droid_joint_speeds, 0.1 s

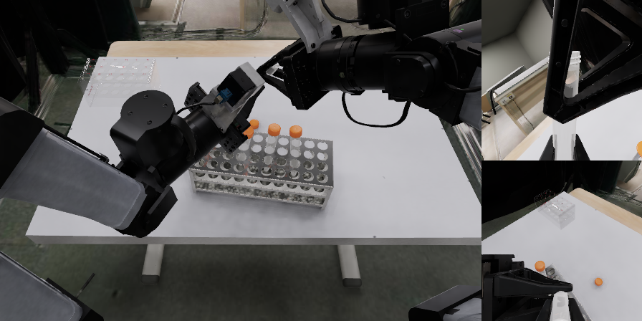R joints 23 70 55 -19 -24 -10, 316 -23 247, 54 67 -51, 74 -67 -9, 15. L joints -30 91 21 74 13 26, 330 -5 203, 73 -68 7, -58 -67 -46, 14. Camera -56 14 549, 59 0 -81, 0 -100 0

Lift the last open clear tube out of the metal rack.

[0.00, 0.00, 0.00, 0.00, 0.00, 0.00, 0.97, 0.00, 0.01, 0.00, 0.02, 0.00, 0.01, 0.94]
